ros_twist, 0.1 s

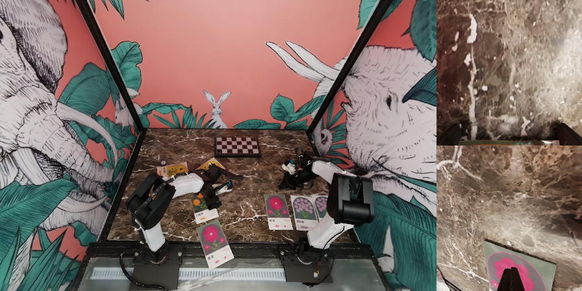R 290 -265 59, 4 48 -88, -3 -88 -48, 0. L 246 74 14, 9 -26 -96, -95 -32 0, 89. Camera -124 61 883, 64 0 -77, 0 -100 1

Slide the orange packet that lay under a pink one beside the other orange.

right_twist: {linear: {x: 0.000, y: 0.000, z: 0.000}, angular: {x: 0.00, y: 0.00, z: 0.00}}
right_gripper: {position: 0.000}
left_twist: {linear: {x: -0.048, y: 0.135, z: 0.003}, angular: {x: 0.00, y: 0.00, z: 0.00}}
left_gripper: {position: 0.090}
